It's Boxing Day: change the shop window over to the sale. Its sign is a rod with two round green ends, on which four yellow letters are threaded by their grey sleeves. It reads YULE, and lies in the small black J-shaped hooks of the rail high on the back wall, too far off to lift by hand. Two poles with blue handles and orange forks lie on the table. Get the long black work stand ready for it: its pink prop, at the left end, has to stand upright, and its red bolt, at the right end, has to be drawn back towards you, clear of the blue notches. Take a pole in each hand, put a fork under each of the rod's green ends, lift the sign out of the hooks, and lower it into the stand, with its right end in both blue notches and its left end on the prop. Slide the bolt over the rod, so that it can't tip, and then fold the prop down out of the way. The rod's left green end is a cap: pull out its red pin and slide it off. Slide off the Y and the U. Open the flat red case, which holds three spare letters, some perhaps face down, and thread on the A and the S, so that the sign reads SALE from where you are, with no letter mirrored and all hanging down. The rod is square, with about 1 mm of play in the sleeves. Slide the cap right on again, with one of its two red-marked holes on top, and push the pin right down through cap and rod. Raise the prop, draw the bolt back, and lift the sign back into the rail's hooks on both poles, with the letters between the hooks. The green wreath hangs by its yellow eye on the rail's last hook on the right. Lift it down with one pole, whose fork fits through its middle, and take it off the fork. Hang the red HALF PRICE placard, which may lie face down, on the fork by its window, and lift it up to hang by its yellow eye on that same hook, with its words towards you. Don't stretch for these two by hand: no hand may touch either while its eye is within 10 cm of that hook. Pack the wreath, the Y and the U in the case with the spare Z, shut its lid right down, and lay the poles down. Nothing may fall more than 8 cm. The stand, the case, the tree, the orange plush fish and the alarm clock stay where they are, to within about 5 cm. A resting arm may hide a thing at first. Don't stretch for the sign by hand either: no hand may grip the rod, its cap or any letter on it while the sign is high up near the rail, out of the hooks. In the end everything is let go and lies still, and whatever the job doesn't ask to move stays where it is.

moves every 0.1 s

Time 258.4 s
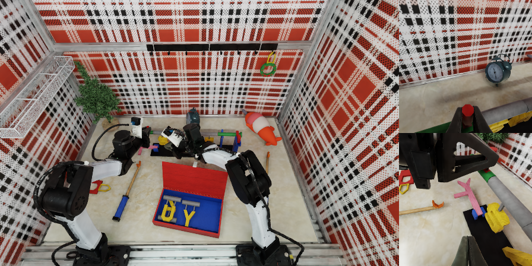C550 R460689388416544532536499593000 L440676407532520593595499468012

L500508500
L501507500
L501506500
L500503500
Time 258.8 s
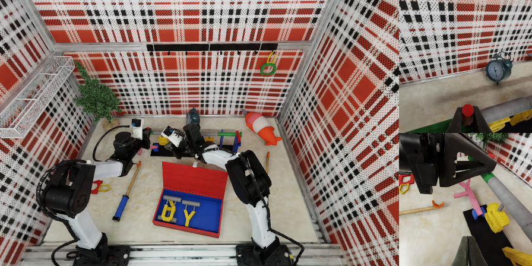C550 R460689388416544532536499593000 L440678407532519593595500468012

L500503500
L499503500
L499503500
L499503500
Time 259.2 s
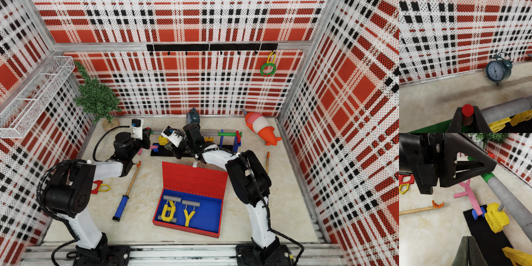C550 R460689388416544532536499593000 L440678407532519593595500468012

L500503500
L500503500
L499503500
L499503500
L499503500
L500503500
L500503500
L500502500
R499500500500500500540 L499502500499499500533
R500501500500500500540 L499502500499499500533
R500500500500500500529 L499501500499500500519
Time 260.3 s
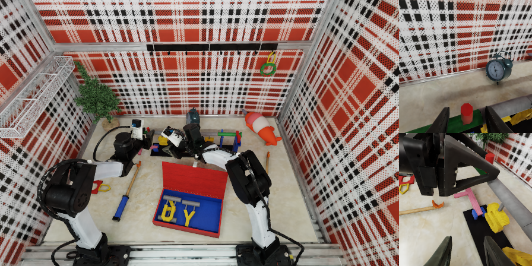C550 R460689388416544532536499593040 L440679407532520593595500468044

R500500500500500500506
hold
hold
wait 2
R514496501 L496498489
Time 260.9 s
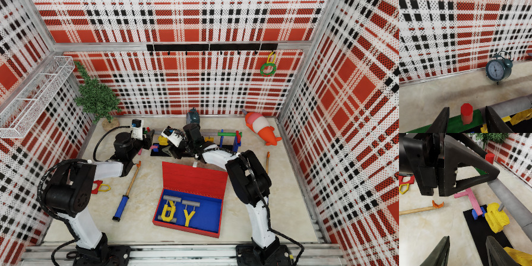C550 R460689388416544532536500593044 L440679407532520593595500468044

R529492502500502500500 L491496479499499500500
R532490502 L489495476
R536485503501502500500 L488495475499499499500
R535484500502501500500 L486493476499499497500
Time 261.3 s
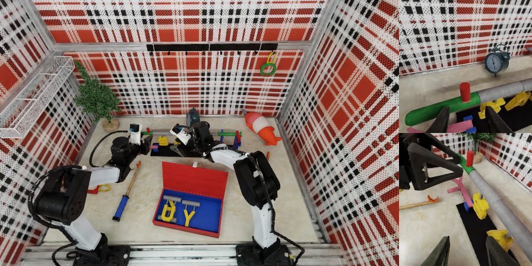C550 R470687389418544536540500592044 L439681401531523592595499468044

R539487497 L484489475499499496500
R542488497500500500500 L485489482498500493500
R542488497500500500500 L487493491495500490500
R541489496499500499500 L488502496492500489500
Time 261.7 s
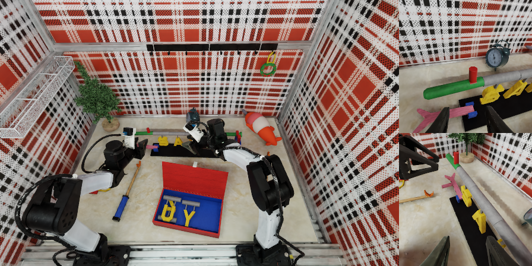C550 R485681390419544539543499590044 L433682394531529591595493470044

R540489494499500499500 L489508496490501488500
R540489494499501499500 L490506497490501487500
R540491493498502499500 L490504498490501487500
R540492493497505499500 L491504498490501487500
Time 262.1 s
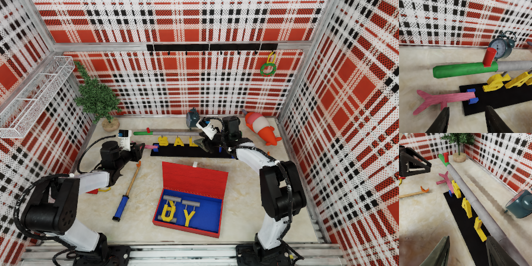C550 R498676390421544543547499588044 L429688393533538587594481473044

R540493492497508499500 L491503500490501486500
R538494491497510499500 L492501501491501487500
R535495492497514499500 L490505502488501485500
R534495494496519499500 L488510501486501484500
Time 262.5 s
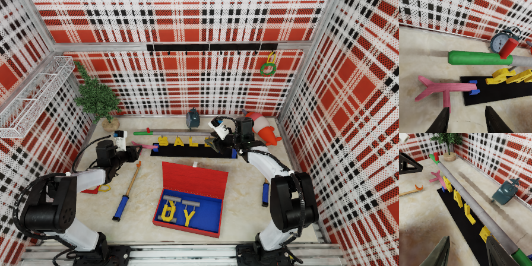C550 R511672387427544552557499582044 L425692392537546581591466478044

R531498495495523499500 L486515500483501483500
R530499497495526499500 L486517498482501483500
R530500499495528499500 L488517497482502482500
R531500500496529499500 L489516496482502482500
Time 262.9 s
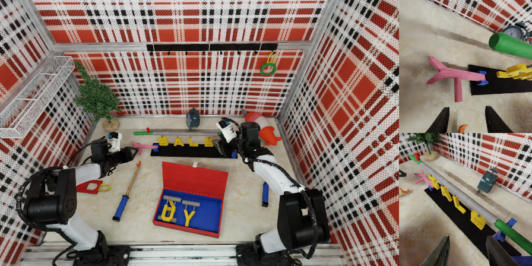C550 R520670384441547566574500567044 L418700391543556571585449488044

R532500501496529499500 L491513497484502483500
R532500500496529499500 L492510497487502485500
R531500499496529499500 L497503499492502489500
R530503497496529499500 L500498500497502493500
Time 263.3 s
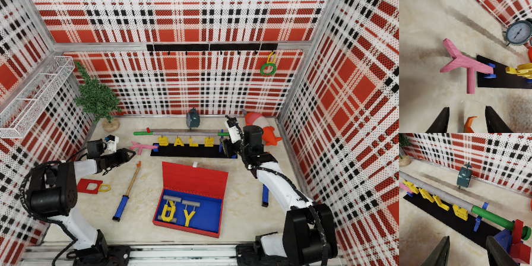C550 R529668383460548578589500545044 L415706390550560562579438497044

R531504496495529499500 L502493502500501495500
R531505496495528499500 L501491505502501497500
R524505498496522499500 L500491506503501497500
R522505497497519499500 L500490506503501498500
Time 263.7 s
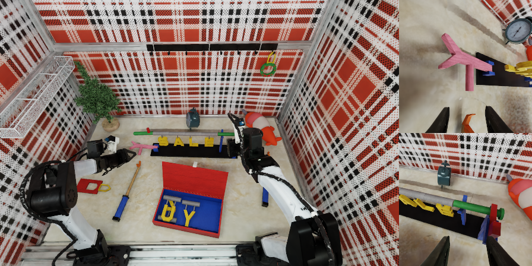C550 R535667382477550584597501526044 L416706389551560561577437497044

R519506497497517499500 L499491506503500498500
R518505496497516499500 L499494504
R515503497498514499500 L499497503
R511503498498511499500 L499498502
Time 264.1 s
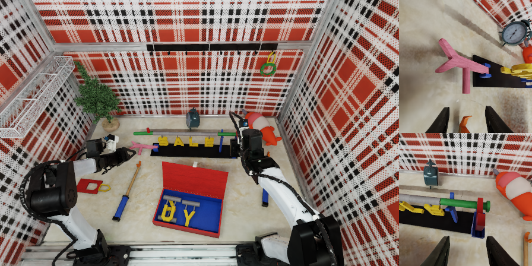C550 R541668381490552585599501511044 L416704390553558562576435496044

R510503498498510499500 L499499502
R510502498498510499500 L499499501
R510501498499510499500
R509499499499510499500
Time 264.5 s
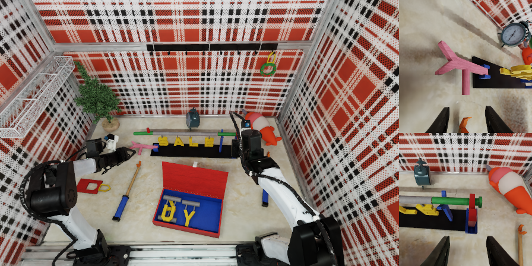C550 R543669380497553585600501504044 L416704391553558562576435496044

R507498500500507499500
R504498500500505499500
R502497501501504499500
R501497502501503499500
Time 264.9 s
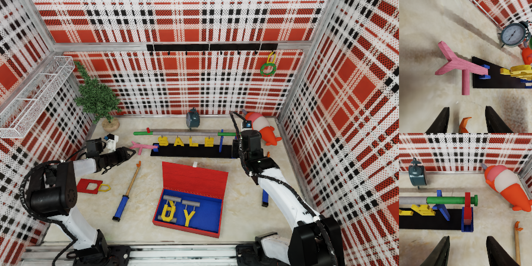C550 R544669380500554584600500500044 L416704391553558562576435496044

R501497502
R500497502
R500497502
R500497502
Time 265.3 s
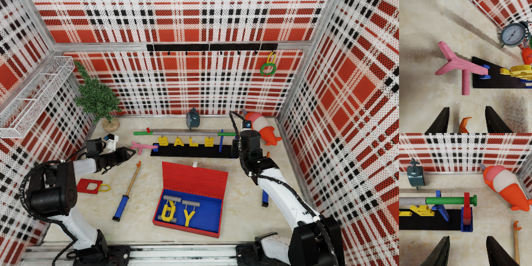C550 R545669380501553585600499499044 L416704391553558562576435496044

R500498502
R500498502
R499498502
R499499502
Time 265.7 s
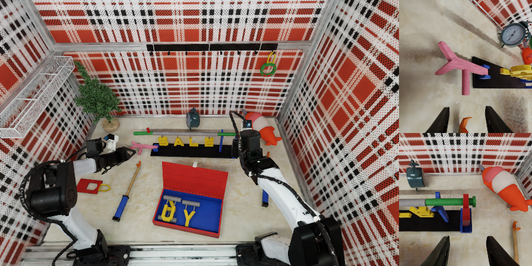C550 R545668380502553585600499498044 L416704391553558562576435496044

hold
R499502500
R499503500
hold
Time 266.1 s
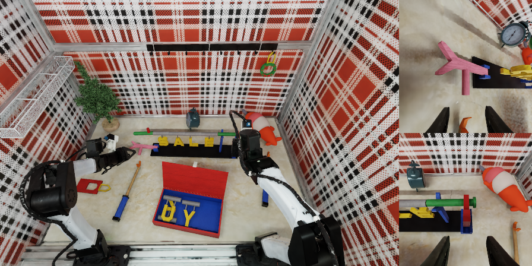C550 R545668380502553585600499498044 L416704391553558562576435496044

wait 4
R501505508 L507507506
R503510515 L513512512499501500500
R503509515 L513512512
R502504517 L514512516
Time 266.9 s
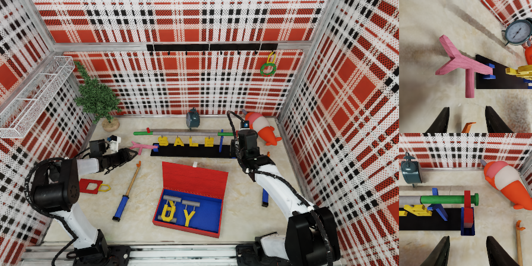C550 R544673382502556583600498498044 L418708391553559560576435497044

R502498518504500501500 L513505519
R502498520504500501500 L512504521503501501500
R502497517504500501500 L510503517
R503496514504500501500 L508502515
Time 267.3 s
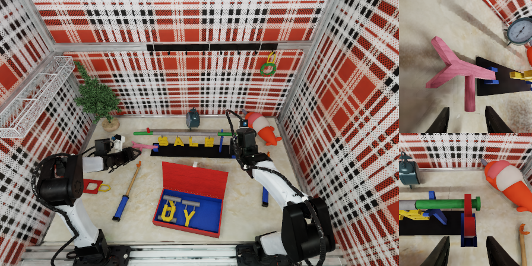C550 R544676386503556582600499498044 L420711395554559560576435496044

R503494513505500501500 L507501514
R503494513504499501500 L508501514
R503496513504499501500 L509502513
R503495513504499501500 L509503513
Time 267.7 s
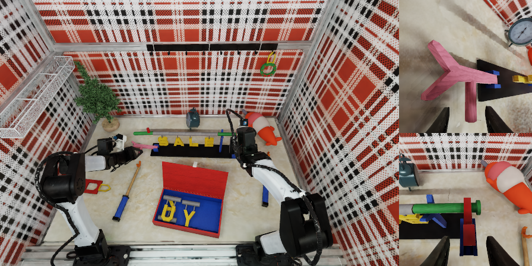C550 R544677389503556583600500497044 L422713397553559560576435496044

R502496512504499500500 L509503513
R502495510504499500500 L507500511
R503493508503499500500 L505498509
R503492507503499500500 L504497508
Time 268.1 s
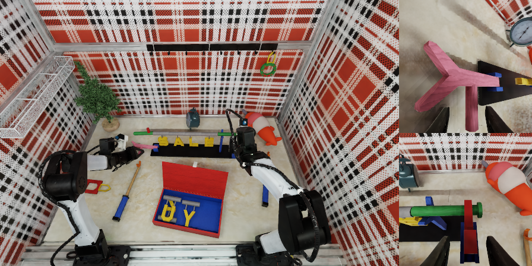C550 R544677390502555583600500497044 L423714398553559560576435496044

R503492506503499500500 L504497508
R503494505 L504497507
R503495504 L504498505
R502496504 L502499503
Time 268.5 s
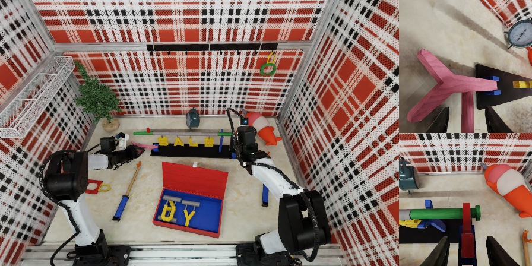C550 R545677391502554584600500497044 L423713400553559561576436495044

R501496503
R500497502
hold
hold
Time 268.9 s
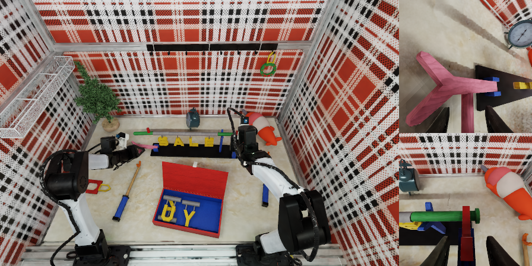C550 R545676392502553585600500498044 L423713400553559561576436495044

hold
R500500500500501500463 L500500499500500500475
R500500500500501500463 L500500499500500500475
R500500500500500500480 L500501499500500500486
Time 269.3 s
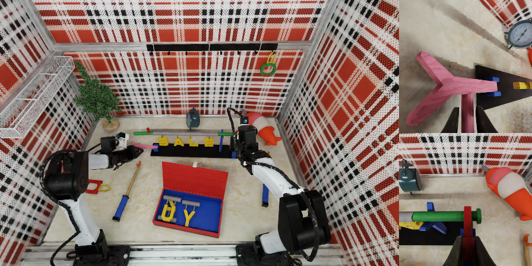C550 R545676392501553585600500499012 L423713400553559561576436495020

hold
hold
hold
hold
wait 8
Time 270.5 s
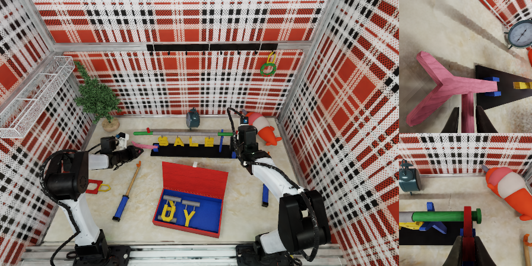C550 R545676392501553585600500499012 L423713400553558561576436495020

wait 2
L501496500502498500500
L502493500505496500500
L503489501508494501500
L503481504511493501500
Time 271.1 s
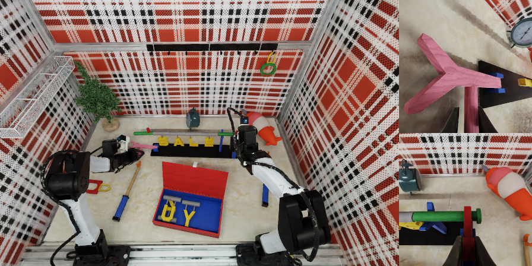C550 R545676392501553585600500499012 L425716398551558563577436497020

L501473508513491502500
L499467511516491502500
L500466512517491502500
L501468510516491503500
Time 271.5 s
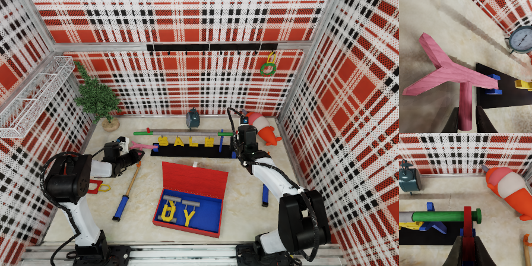C550 R545676392501553585600500499012 L425714397544555571579438499020

L503466511517492503500
L505463511518493503500
L508460511518495504500
L510458511517496505500
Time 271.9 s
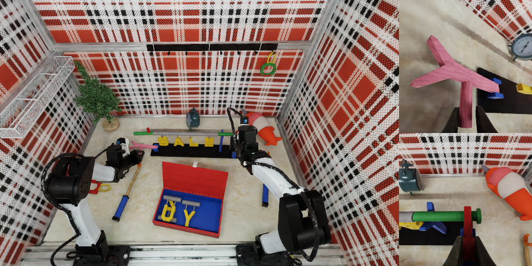C550 R545676392501553585600500499012 L425713397534552578582443502020

L512458510515500507500
L514458510512503508500
L516459510511506509500
L517461509509508511500
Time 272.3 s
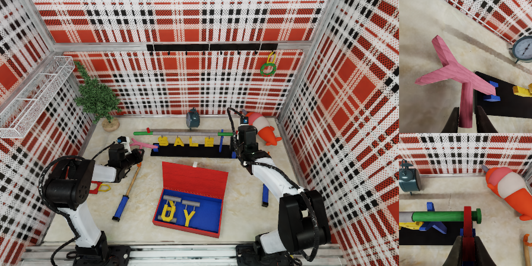C550 R545676392501553585600500499012 L425709397528553580587451502020

L518463509508509511500
L520464509507510511500
L521464509506510511500
L522465509505511511500
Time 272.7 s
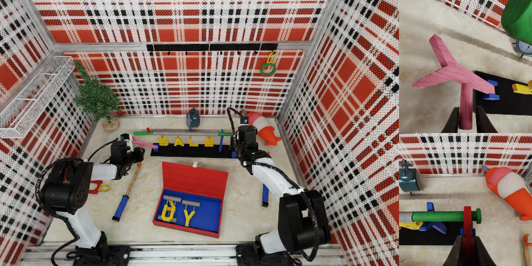C550 R545676392501553585600500499012 L427707398524557578592461500020

L523466508505511510500
L523467507505512510500
L523468506504512510500
L524470505503512510500
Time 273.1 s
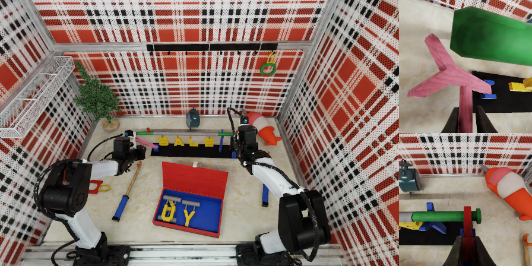C550 R545676392501553585600500498012 L429705398521562575596472496020

L526470505502512509500
L527472504502512509500
L527473502501512509500
L527475501501512509500
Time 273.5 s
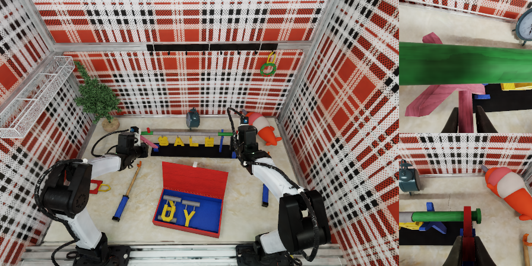C550 R545676392502553585600500498012 L433702400519566572598481491020

L526477500500511509500
L525479499499511509500
L520482499500509507500
L518484499499508506500
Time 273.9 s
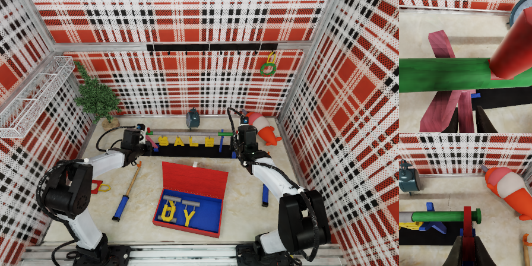C550 R545676392502553585600500498012 L437700399518570570598490486020

L517486500499507506500
L517487500499507506500
L518488501499508507500
L518489501499508507500
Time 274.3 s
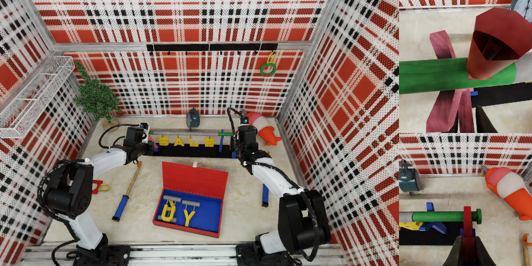C550 R545676392502553585600500498012 L439699399514573567599496483020

L518490501499507506500
L517490502500507503500
L515490502501506501500
L514491502501506500500
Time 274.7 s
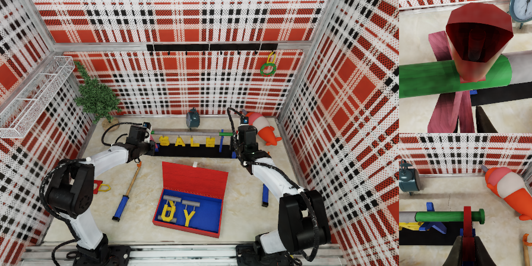C550 R545676392502553585600500498012 L440699399512575565598500482020

L514491502501505499500
L513491502501505499500
L513491502502505499500
L510492502502504498500
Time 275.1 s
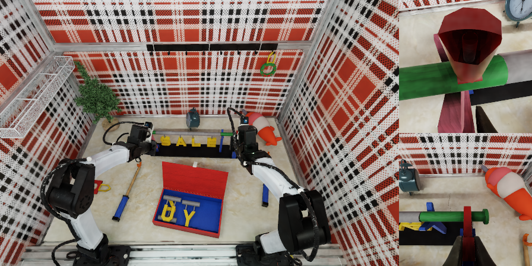C550 R545676392502553585600500498012 L442698399513575564598501479020

L506493503502503498500
L504494503
L502495503
L501495503
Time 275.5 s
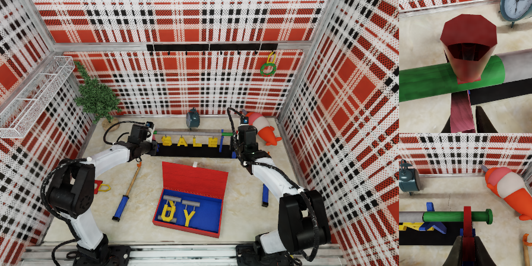C550 R545676392502553585600500498012 L444697399515575564597500477020

L500496503
L500496503
L500496503
L500496503
L500496503
L500496503
L500496503
L500496503
L500496502
L500497502
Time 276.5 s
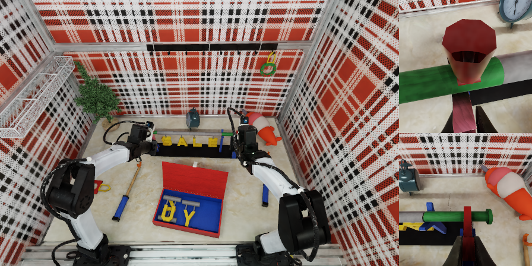C550 R545676392502553585600500498012 L444697399516575564597500477020

L500497502
L500498501
L500498501
L500498501
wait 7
R499501493
R498501487
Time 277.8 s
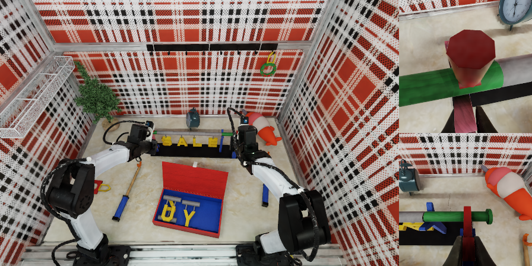C550 R545676391502553585600500498012 L444696400516574566597500477020

R498501487
R498501484 L500503497
R498501484 L500504496
R498501483 L500504496
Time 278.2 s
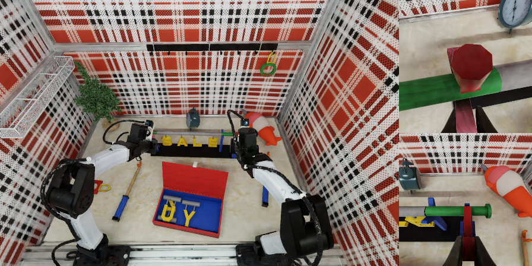C550 R545676388502553585600500498012 L444696400516573566597500477020

R498501486 L500504496
R498501487 L499504496
R498501487 L500504496
R498501485 L500503496
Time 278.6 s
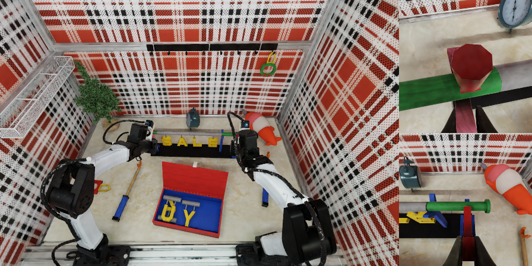C550 R545676386502553585600500498012 L444696400516573566597500477020

R498501485 L499503496
R498501488 L499503497
R499501491 L500503497
R499501492 L500503497
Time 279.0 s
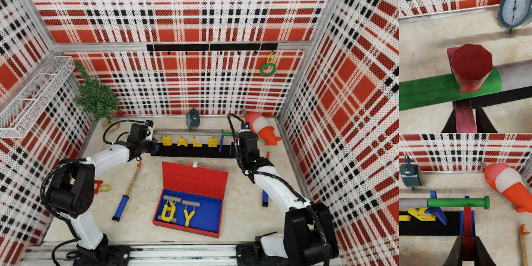C550 R545676384502553585600500498012 L444696400516573566597500477020

R499501493 L499503497
R498501493 L500503497
R498501493 L500503497
R499501494 L499503497
R500501496 L500503497
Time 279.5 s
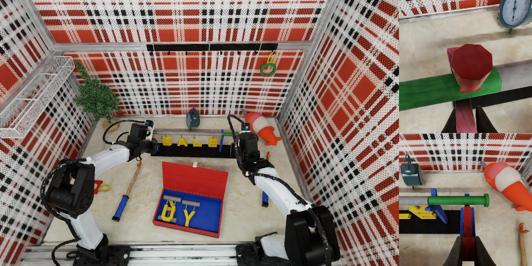C550 R545676383502553585600500498012 L444696400516573566597500477020

L500503497
L500503497
L499503497
L499503497
L500503497
R500501499499500500533 L499503497499500500532
